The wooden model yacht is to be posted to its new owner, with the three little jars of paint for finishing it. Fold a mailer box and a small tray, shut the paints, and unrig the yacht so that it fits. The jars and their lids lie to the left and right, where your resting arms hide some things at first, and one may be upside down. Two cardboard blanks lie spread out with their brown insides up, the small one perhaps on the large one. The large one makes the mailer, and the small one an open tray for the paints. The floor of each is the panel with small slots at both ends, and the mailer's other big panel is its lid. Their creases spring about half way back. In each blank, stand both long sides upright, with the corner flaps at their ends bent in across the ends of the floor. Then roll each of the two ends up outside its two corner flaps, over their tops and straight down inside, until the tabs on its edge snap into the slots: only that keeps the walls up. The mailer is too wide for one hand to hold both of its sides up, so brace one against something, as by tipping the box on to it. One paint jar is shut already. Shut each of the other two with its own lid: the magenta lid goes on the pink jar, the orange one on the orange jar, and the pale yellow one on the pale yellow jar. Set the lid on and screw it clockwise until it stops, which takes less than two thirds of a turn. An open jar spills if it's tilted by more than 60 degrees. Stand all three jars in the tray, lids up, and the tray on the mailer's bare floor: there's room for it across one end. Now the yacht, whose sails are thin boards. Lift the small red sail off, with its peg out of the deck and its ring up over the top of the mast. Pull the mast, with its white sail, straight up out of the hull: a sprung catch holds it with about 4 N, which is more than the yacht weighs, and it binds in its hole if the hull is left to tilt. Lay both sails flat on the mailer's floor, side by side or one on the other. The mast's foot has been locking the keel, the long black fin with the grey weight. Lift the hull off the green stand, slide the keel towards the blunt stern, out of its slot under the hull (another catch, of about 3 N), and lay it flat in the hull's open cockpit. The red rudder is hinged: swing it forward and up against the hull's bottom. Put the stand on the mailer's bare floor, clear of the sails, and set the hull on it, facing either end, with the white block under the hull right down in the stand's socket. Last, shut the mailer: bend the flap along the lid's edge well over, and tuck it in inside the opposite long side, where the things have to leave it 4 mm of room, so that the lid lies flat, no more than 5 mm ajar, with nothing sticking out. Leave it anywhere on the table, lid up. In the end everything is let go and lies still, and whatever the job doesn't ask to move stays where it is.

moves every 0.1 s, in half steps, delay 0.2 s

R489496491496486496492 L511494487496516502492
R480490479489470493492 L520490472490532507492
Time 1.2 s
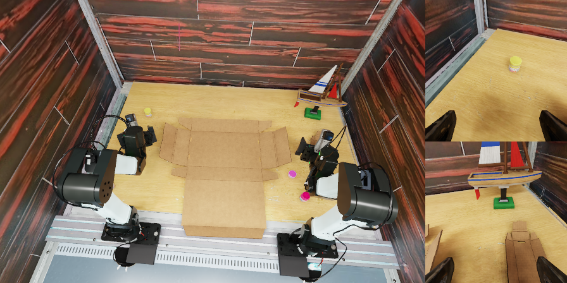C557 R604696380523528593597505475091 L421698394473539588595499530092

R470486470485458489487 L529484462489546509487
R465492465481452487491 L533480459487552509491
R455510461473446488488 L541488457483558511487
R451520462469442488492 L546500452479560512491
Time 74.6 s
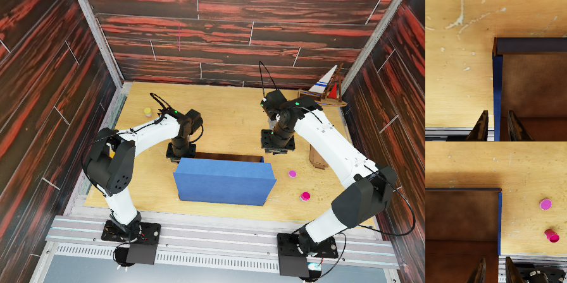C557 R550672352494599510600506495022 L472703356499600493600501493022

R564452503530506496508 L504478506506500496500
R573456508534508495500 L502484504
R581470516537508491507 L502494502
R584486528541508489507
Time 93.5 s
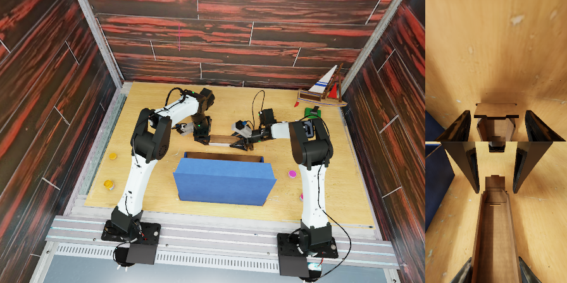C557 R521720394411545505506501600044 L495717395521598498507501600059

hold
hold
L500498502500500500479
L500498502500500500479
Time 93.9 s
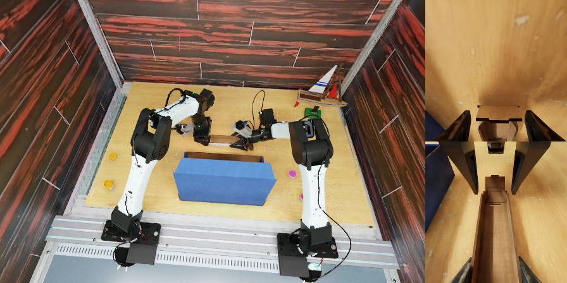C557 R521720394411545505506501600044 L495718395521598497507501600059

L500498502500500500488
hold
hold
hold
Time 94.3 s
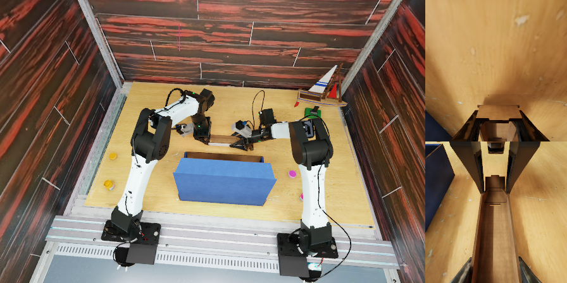C557 R521720394411545505506501600044 L495718395521598497507501600039

L500506502
L498514500
L498514500
L498512500
L500510500
L500510500
L500508498500500500486
L502506498500500500486
L506504498500502500484
L510502497500502500491
L514502497500502500492
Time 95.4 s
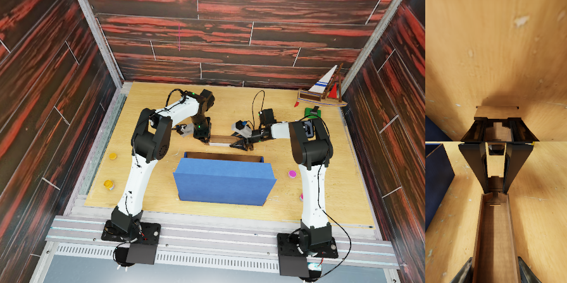C557 R521720394411545505506501600044 L495718395521598498507501600025

L518500497
L518498497
L516496497
L506478500500502500505
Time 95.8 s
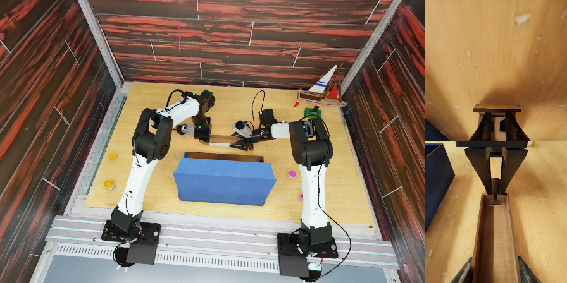C557 R521720394411545505506501600044 L496719395521598497507501600016

L500464500500500500505
L500464498
R500500498500502500505 L494462498500500498500
R500500498500502500505 L490460499502500496500
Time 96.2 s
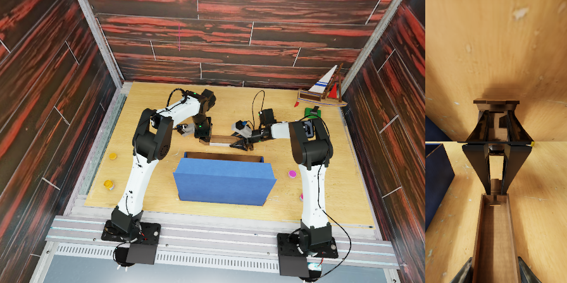C557 R521720394411545505506501600044 L496718395521598497507501600019

L488454501
L490450501504502494500
L486444501503502492500
L484440503503502492500
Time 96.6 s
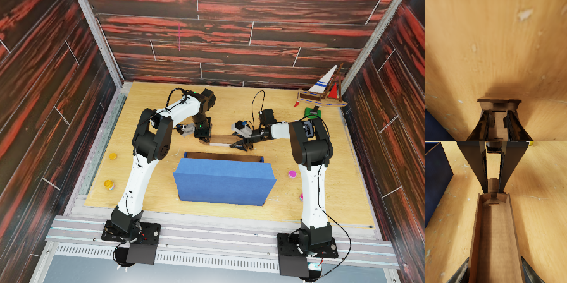C557 R521721394411546506507500600048 L496718395520598496507503600020

L484438503506502494500
L486442503506502494500
L490448503518544495500
L492452503528588494500
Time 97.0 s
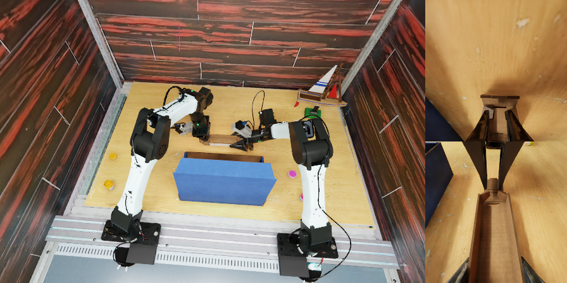C557 R521721394411545506507500600048 L494715395522597495507504600020

L492456503538624493500
L492458503542642493500
R500500496500500500494 L494456504545652490500
R500500496500500500494 L492458505547656490500
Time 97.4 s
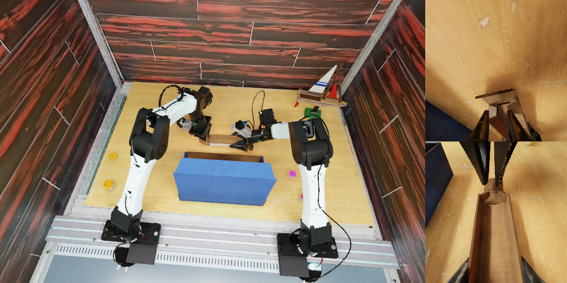C557 R521721394411545506507500600048 L494715394523597494544495590020

L494458504547658490500
L492458507548658492500
L492458507538616493500
L492460507528572494500
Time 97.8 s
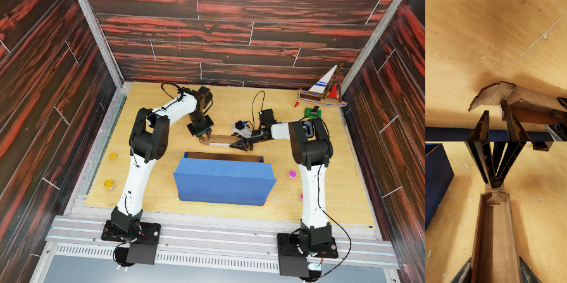C557 R521721394411545505506501600044 L493714394523597494591480535020

L495460508518538495500
L495460508514520495500
L493460509512510497500
L495458508510506495500
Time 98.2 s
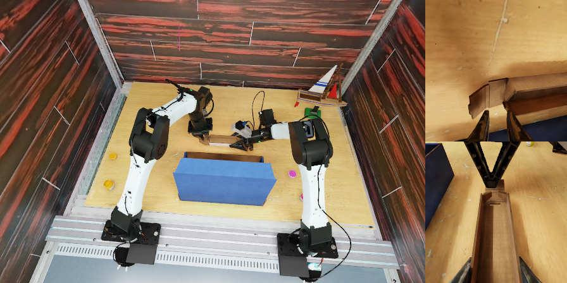C557 R521721394411545505506501600044 L493714394523597493597477498020

L495464508508502497500
L496476504
L498492502
hold
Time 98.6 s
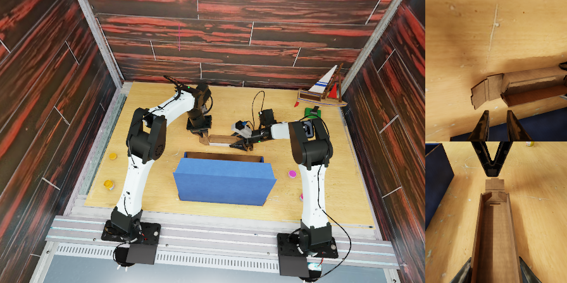C557 R521721394411545505506501600044 L492710395524597496597475493020

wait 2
L502502504
L488504505501500484494
L472508506499500466494
L460510507498500452490
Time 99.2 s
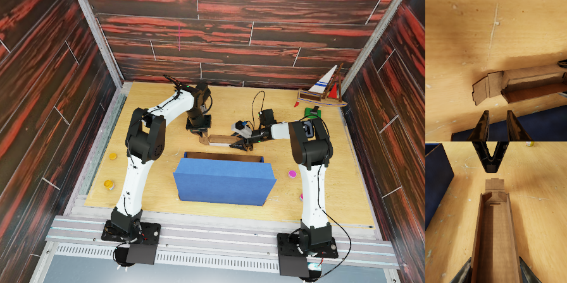C557 R521721394411545505506501600044 L492709395525597496597475493019

L461504513500500444494
L479502516503502438495
L495502510505506435500
L506510504505508433495
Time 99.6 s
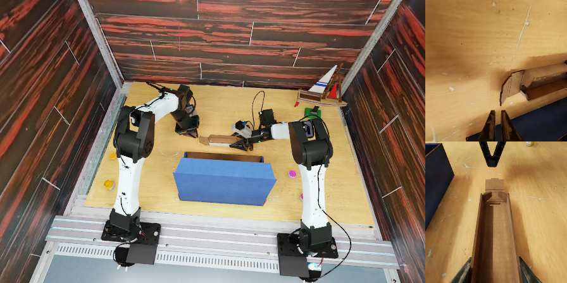C557 R521721394411545505506501600044 L482712395542591494591458499006

L510516503505508431500
L524528502505508439500
L534544499504508450500
L536546493499508466500
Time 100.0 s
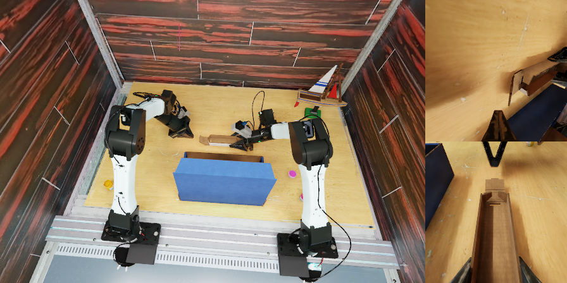C557 R521721394411545505506501600044 L479714397565576495576435500000

L527536490498506478500
L519520490499506484500
L515514491499504488500
L513516487497504490500
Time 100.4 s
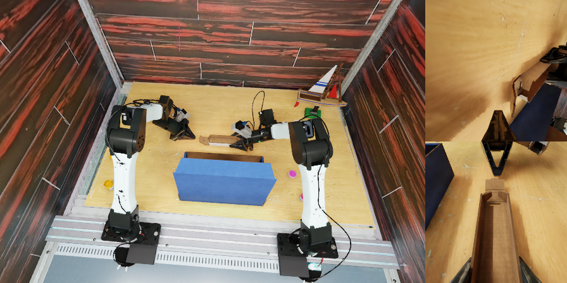C557 R521721394411545505506501600044 L481718398575566496566425498000

L513518485495504492500
L519518485496504494500
L525516488496502496500
L531510490
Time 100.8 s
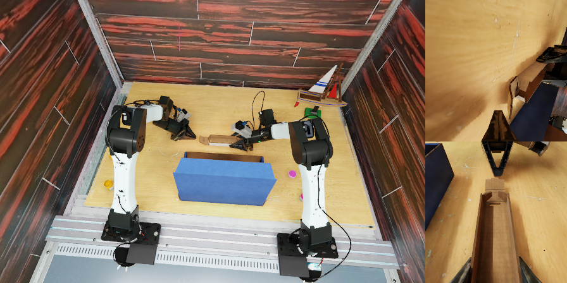C557 R521721394411545505506501600044 L482718398577564496563423497000

L534504493
L530496498496498494514
L526490498495498490508
L522486498495498486514
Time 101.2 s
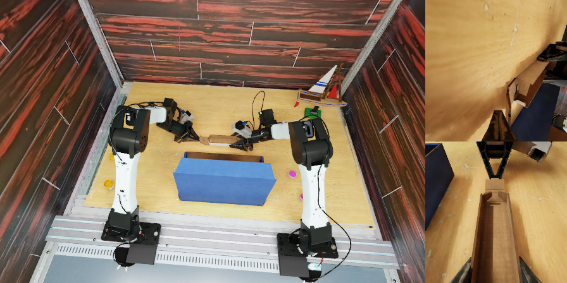C557 R521721394411545505506501600044 L486720396578562494562422495001

L524484498495498482507
L528482496494498480514
L532482496494498478509
L526486496497500484505
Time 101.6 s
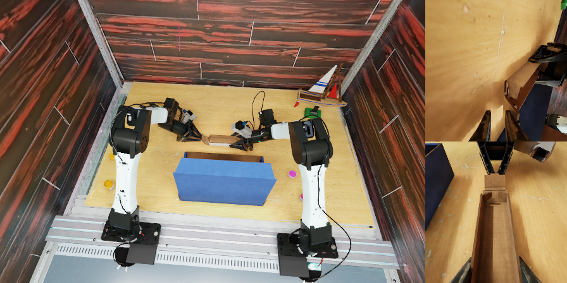C557 R521721394411545505506501600044 L489718397581558494558418497018

L520490496497500490500
L512492499498500494500
L510494497
L516496497
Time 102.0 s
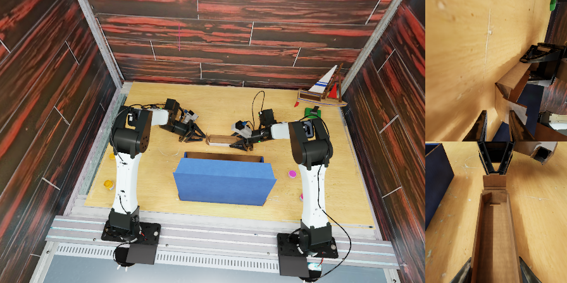C557 R521721394411545505506501600044 L491717396585552494552415497024

L524496496
L522496496
L522498496
L520498496
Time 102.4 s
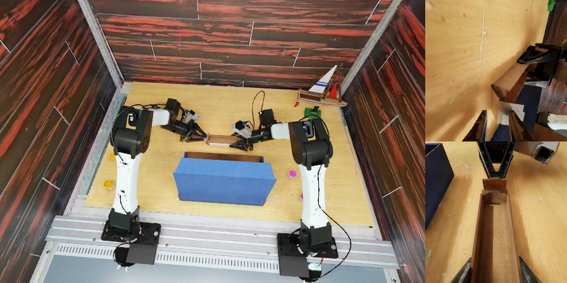C557 R521721394411545505506501600044 L493716396586551494551414498024

L518498497
L518498497
L520498498
L518498499
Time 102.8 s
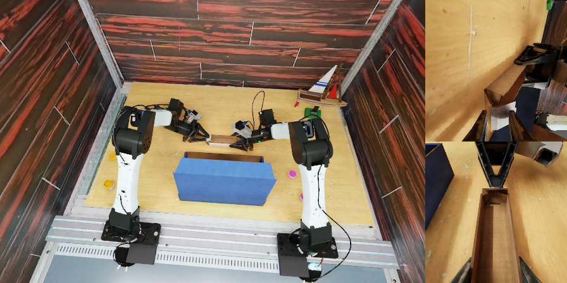C557 R521721394411545505506501600044 L496716396586551494551414498024

L518498499
L516498499
L514498499
L512498499
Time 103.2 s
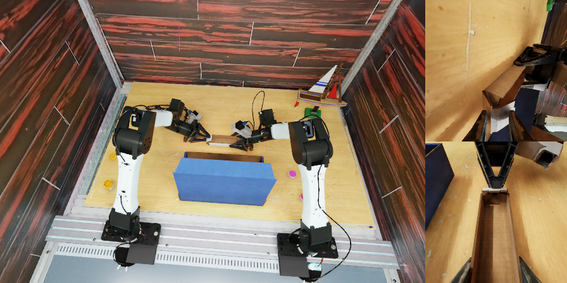C557 R521721394411545505506501600044 L497716396586551494551414500024

L512498499
L512498499
L508498499
L504498500
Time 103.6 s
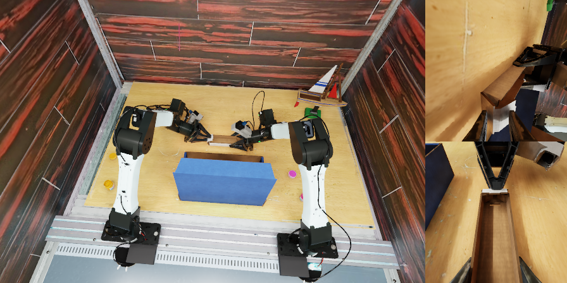C557 R521721394411545505506501600044 L497716396586551494551414499024

hold
hold
hold
L496506496499500514500
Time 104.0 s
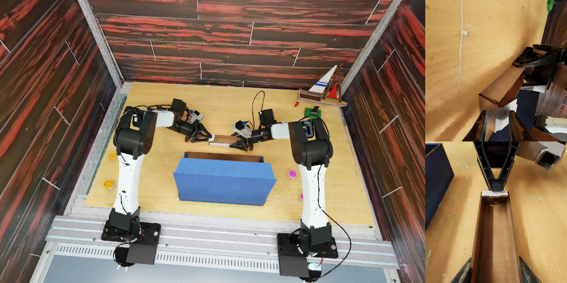C557 R521721394411545505506501600044 L498716396586551494551414499024

L492514495496498526500
L492514495496498532500
L490512495499498534500
L488512495501500536495
L488510495501500536495
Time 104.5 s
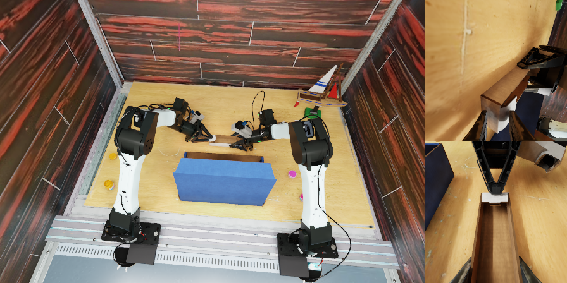C557 R521721394411545505506501600044 L498717396582557494557418500024

L486510495501500536495
L488508495501502536500
L488506495503502536500
L486506495501502536500
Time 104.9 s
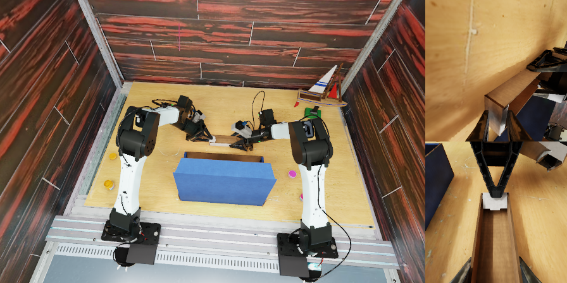C557 R521721394411545505506501600044 L498718396573568494568427499020

L486506495501502534500
L486506495501502534500
L483506493501500534500
L484506495498500532500
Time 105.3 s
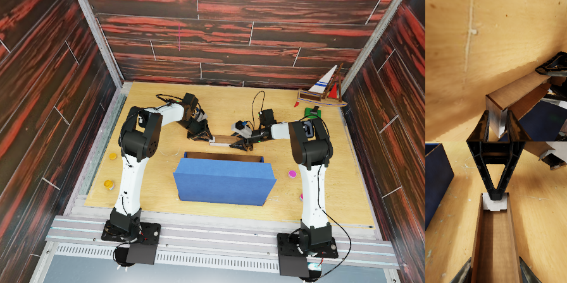C557 R521721394411545505506501600044 L499718396561579495579439497019

L482506495496500532495
L482506495494498533495
L482508495494498531500
L484508495496498530500
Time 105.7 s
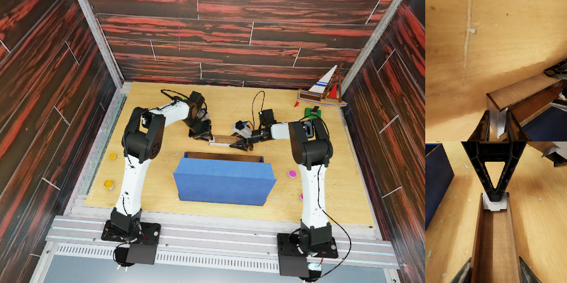C557 R521721394411545505506501600044 L499718395549587497587451494017

L482508495496498530500
L482508495494498533500
L482510495494496533500
L482510495494496533500
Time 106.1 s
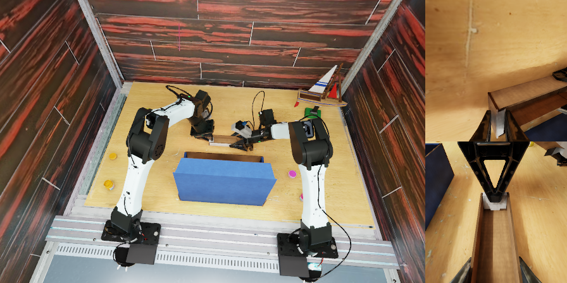C557 R521721394411545505506501600044 L499718395537593498593463493015

L480510496496496532500
L480512496494496533500
L478512496496496532500
L478514496494496533500
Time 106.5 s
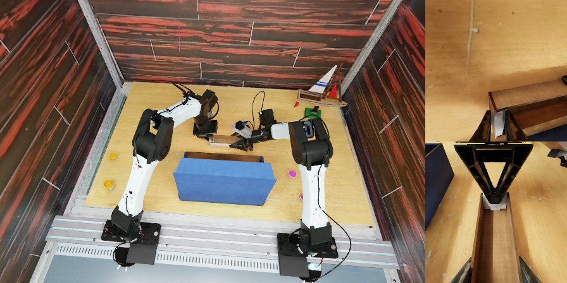C557 R521721394411545505506501600044 L499718395523597498597476492015

L478516496496496532500
L478518498497496534500
L482520499496496528500
L486522501496496522500
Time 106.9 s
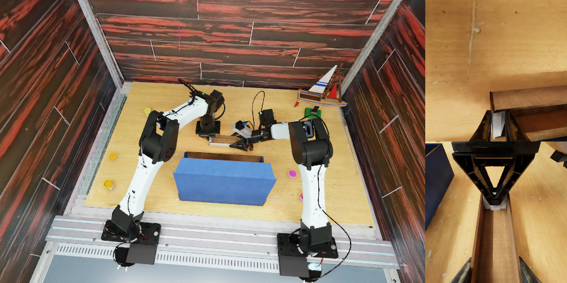C557 R521721394411545505506501600044 L499718395510599499599489492015

L490526503497496514500
L494526504499498512500
L494526504499498508500
L494526504496498506500
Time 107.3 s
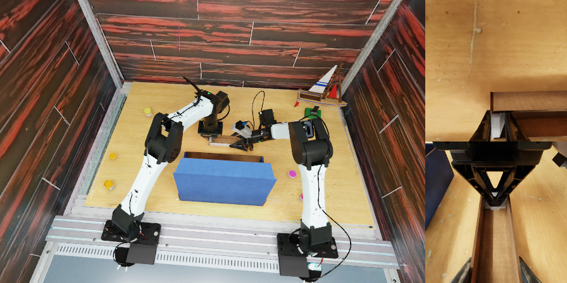C557 R521721394411545505506501600044 L499718395502600500600498492015

L494526504496498504500
L494526504
L494526504
L494526504
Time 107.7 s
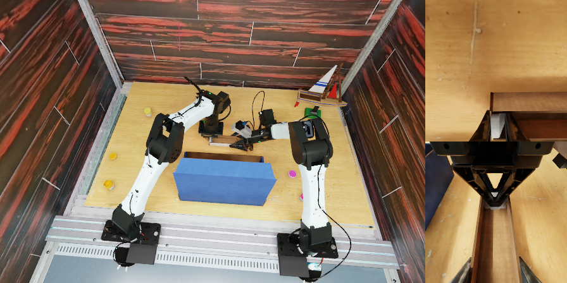C557 R521721394411545505506501600044 L499719395500600500600500492015

L494522502
L496512502
L496512500
L496510500
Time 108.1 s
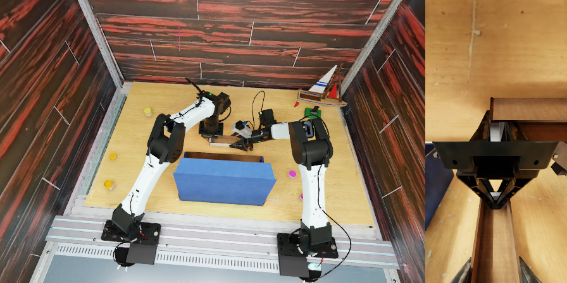C557 R521721394411545505506501600044 L499720395499600499600501492015

L492512501498498500495
L490512501498498500495
L490514501498498500486
L492514501498498500487
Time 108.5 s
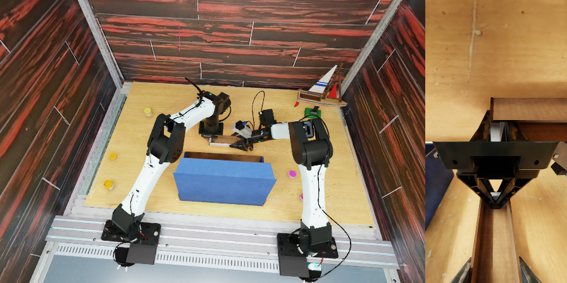C557 R521721394411545505506501600044 L499720396499600499600501492014

L496514500498500498493
L496514500498500498493
L496514500498500498493
L496514500
